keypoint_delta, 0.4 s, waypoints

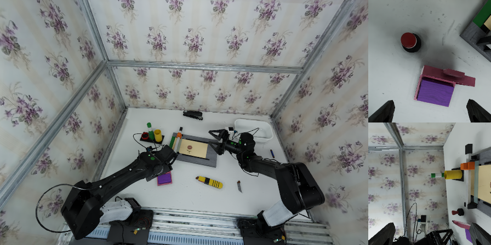R 152 692 484, -85 12 52, 10 99 -7, 88. L -123 785 346, -7 93 35, 89 -10 44, 88. Camera 889, 1 76 65, 100 -1 0

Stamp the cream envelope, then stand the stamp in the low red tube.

R500500500500496500500504500 L445476560494513437599511436
